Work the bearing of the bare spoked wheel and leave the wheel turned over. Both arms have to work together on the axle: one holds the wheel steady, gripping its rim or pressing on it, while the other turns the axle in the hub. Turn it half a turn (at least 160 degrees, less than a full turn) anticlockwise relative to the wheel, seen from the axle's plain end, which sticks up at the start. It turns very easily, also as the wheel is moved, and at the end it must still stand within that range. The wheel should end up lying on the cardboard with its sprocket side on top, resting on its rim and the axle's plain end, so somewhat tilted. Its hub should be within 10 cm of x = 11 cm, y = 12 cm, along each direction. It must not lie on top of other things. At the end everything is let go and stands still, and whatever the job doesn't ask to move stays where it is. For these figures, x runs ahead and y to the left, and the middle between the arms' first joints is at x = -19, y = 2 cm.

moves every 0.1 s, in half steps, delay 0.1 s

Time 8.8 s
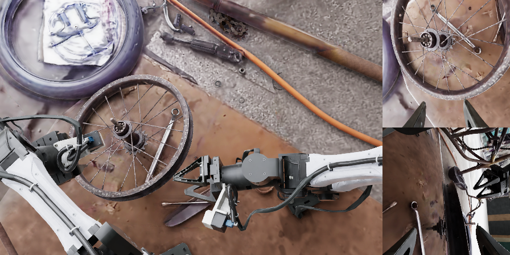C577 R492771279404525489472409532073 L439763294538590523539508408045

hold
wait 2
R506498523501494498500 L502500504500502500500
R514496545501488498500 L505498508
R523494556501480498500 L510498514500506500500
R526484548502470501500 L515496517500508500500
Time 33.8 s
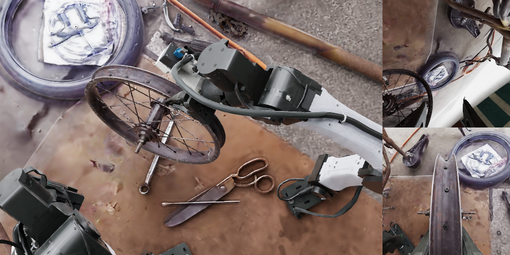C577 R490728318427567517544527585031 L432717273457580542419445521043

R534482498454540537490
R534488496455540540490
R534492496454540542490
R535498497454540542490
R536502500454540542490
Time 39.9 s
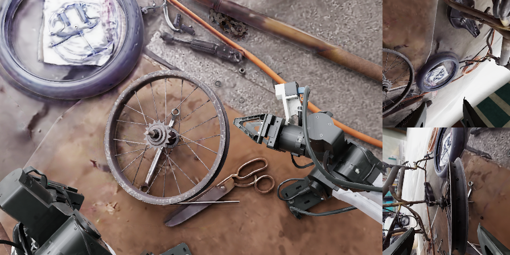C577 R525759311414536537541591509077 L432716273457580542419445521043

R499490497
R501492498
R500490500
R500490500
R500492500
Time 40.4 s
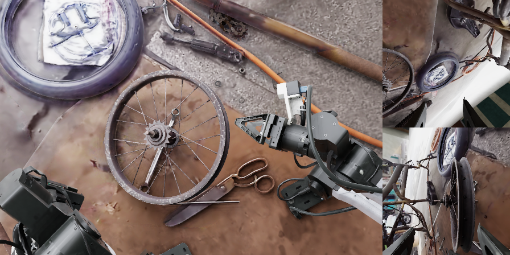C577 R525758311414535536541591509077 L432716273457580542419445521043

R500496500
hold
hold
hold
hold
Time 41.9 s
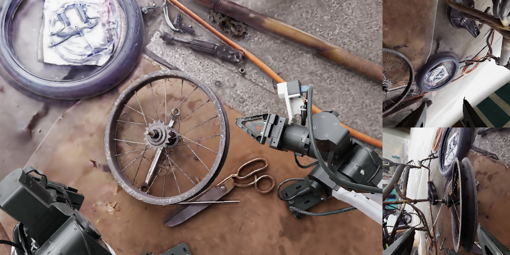C577 R525757311414535536541591509077 L432716273457580542419445521043

done
